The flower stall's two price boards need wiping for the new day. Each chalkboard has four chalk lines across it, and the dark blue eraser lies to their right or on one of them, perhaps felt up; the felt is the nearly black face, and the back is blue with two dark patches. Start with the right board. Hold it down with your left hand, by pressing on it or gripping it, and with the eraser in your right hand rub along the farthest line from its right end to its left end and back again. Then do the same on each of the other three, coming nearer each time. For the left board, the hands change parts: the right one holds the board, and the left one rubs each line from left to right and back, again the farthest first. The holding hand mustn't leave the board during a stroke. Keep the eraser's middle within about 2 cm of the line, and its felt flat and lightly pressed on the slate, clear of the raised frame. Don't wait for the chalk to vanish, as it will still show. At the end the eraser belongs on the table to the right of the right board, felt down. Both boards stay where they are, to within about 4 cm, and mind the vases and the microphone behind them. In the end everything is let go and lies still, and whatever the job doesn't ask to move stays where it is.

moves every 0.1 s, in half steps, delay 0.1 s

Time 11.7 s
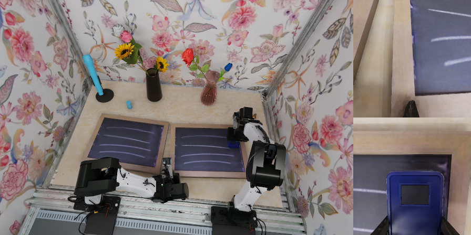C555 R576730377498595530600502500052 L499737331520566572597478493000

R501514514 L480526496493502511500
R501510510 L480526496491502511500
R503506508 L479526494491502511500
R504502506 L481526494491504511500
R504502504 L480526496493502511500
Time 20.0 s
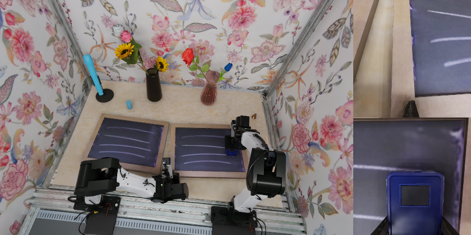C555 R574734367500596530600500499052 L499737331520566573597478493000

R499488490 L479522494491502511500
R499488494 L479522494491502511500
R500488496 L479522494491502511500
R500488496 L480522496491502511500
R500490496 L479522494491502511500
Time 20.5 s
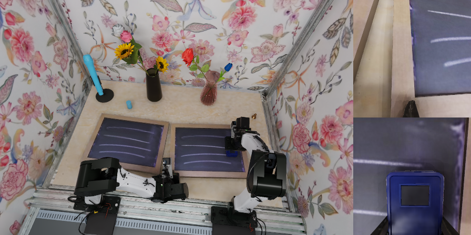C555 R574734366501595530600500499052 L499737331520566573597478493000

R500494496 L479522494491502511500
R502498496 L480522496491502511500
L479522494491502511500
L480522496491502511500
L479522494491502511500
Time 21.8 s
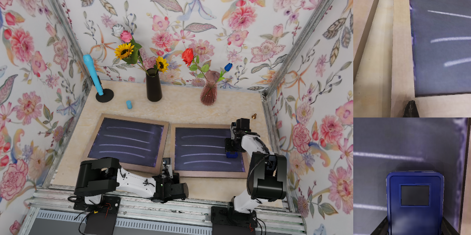C555 R573734365500595530600500500052 L499737331520566573597478493000

R442516497494504503490 L471536488487502515500
R438514497494504503490 L471536488487502515500
R440514499494506503490 L471536488487502515500
R440514501494508501490 L471536488487502515500
R440514503494508501490 L471536488487502515500
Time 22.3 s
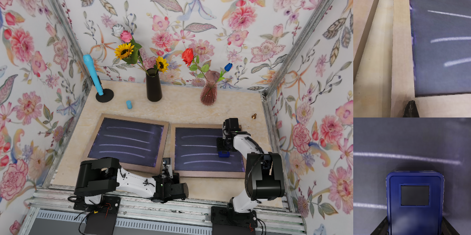C555 R562734365500595530600500501052 L499737331520566573597478493000

R438514505494508501490 L471536488487502515500
R440514505494506501490 L471536488487502515500
R440514503494506501490 L471536488487502517500
R438512503494506501490 L471536488487502515500
R438514503494506501490 L471536488487502515500
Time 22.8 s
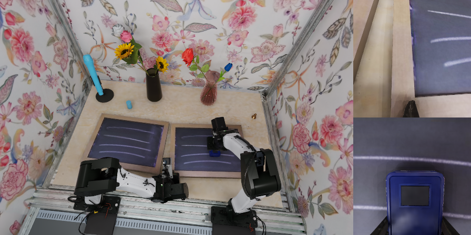C555 R550734366500595530600500501052 L499737331520566573597478493000

R438512503496508502490 L471536488487502515500
R438514503496508502490 L471536488487502515500
R438512501496508500490 L471536488487502515500
R436512503494506501490 L471536488487502517500
R434512502494506501490 L471536488487502515500
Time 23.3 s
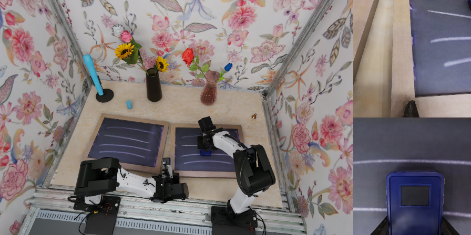C555 R538734367500595530600500501052 L499737331520566573597478493000

R438514501496506500490 L471536488487502515500
R440514499496506500490 L471536488487502515500
R440514499496508498490 L471536488487502517500
R438514501496508498490 L471536488487502515500
R438514499496506498490 L471536488487502515500
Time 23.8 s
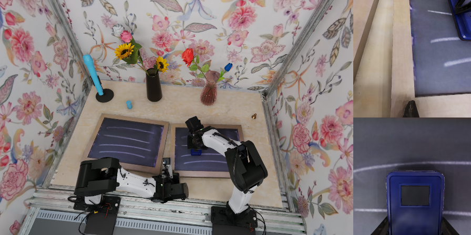C555 R524734368499595530600501502052 L499737331520566573597478493000

R440514499496506498490 L471536488487502515500
R440514499496506498490 L471536488487502517500
R440514499496506498490 L471536488487502515500
R446516499496504496490 L471536488487502515500
R452516498496504496490 L471536488487502515500
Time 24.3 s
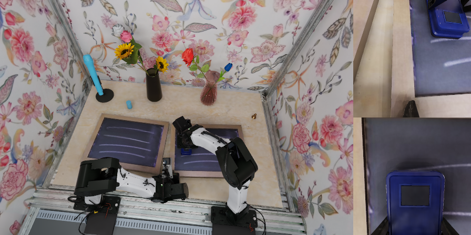C555 R513734368498595530600502502052 L499737331520566573597478493000

R490518495495504492490 L471536488487502515500
R523520492495502490490 L471536488487502515500
R553520491495502488490 L471536488487502517500
R573520490495502488490 L471536488487502515500
R588520491495502488490 L471536488487502515500
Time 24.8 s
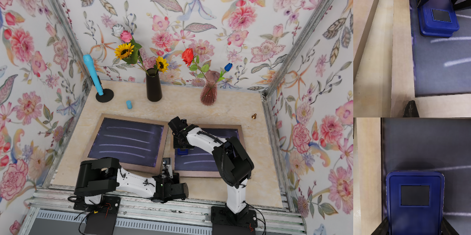C555 R512734368498595530600501503052 L499737331520566573597478493000

R590518490493502491490 L471536488487502517500
R582518491493500493490 L471536488487502517500
R577518489493498493490 L471536488487502515500
R573518488494496495490 L471536488487502515500
R575518486494496495490 L471536488487502517500
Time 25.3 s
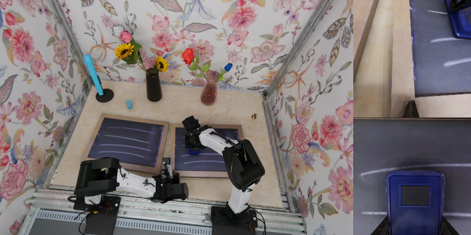C555 R526734368500595530600500501052 L499737331520566573597478493000

R575518486494498495490 L471536488487502515500
R573516486494498495490 L471536488487502515500
R571516486494496495490 L471536488487502517500
R571516484494496495490 L471536488487502517500
R571516484494496495490 L471536488487502515500
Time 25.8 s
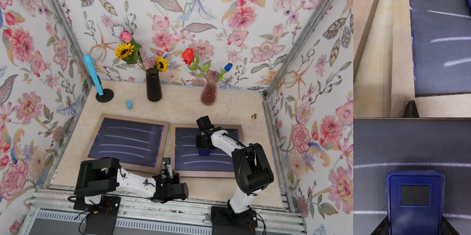C555 R539734368500595530600500500052 L499737331520566573597478493000

R571516484494496495490 L471536488487502515500
R571516482494496497490 L471536488487502517500
R571514482494496497490 L471536488487502517500
R571514480494496497490 L471536488487502515500
R567514482494496497490 L471536488487502515500
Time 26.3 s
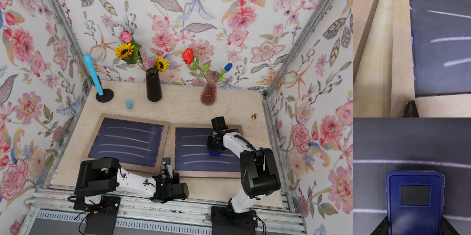C555 R554734367500595530600500500053 L499737331520566573597478493000

R565514480494494497490 L471536488487502515500
R565514482494494497490 L471536488487502517500
R567514480494496497490 L471536488487502515500
R567514480494496497490 L471536488487502515500
R563514481494498497490 L471536488487502515500
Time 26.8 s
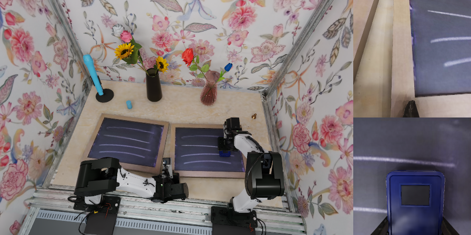C555 R566734366500595530600500500052 L499737331520566573597478493000

R557512483494500497490 L471536488487502515500
R531494491498498498490 L471536488487502517500
R510476499502498500490 L471536488487502515500
R503480486 L473532490487502515500
R508484477 L475530490489502515500
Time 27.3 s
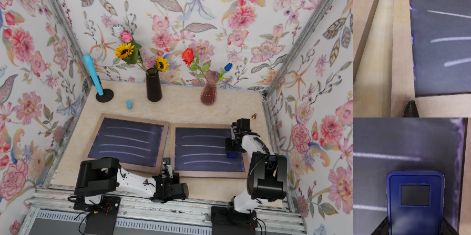C555 R574734364501595530600499499052 L499737331520566573597478493000

R512494471 L475528492489502513500
R511506467 L477528492489502513500
R508506473 L477526492489502513500
R504504480 L477526494491502513500
R503502484 L479524494491502511500
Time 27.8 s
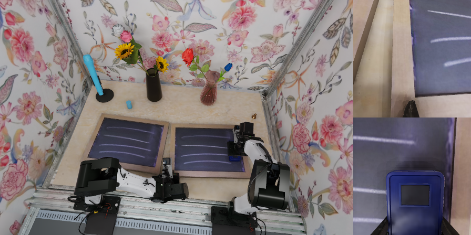C555 R576732358502595531600498499052 L499737331520566573597478493000

R503502484 L479524494491502511500
R505502486 L479522494491502511500
R505502488 L479522494491502511500
R501502494 L479522494491502511500
L479522494491502511500
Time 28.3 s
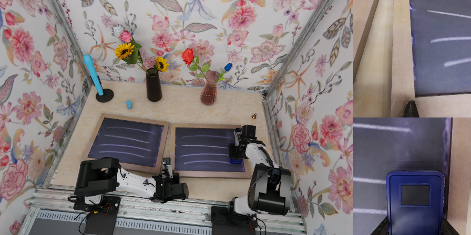C555 R577733356502595531600498499052 L499737331520566573597478493000

L479522494491502511500
L479522494491502511500
L479522494491502511500
L479522494491502511500
L479522494491502511500
L479522494491502511500
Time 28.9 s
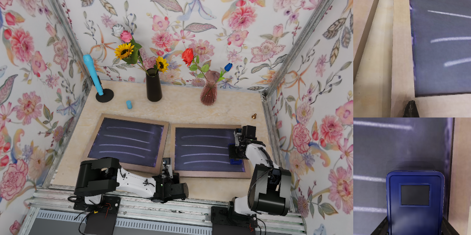C555 R577733355501595531600499500052 L499737331520566573597478493000

L480522496491502511500
L479522494491502511500
L479522494491502511500
L480522496491502511500
L479522494491502511500
L479522494491502511500
L479522494491502511500
R499510492496500500490 L477526492489502513500
R499520484494500501490 L475530490489502515500
R485522483492500503490 L473534490487502515500
R471520486492502505490 L471536488487502515500
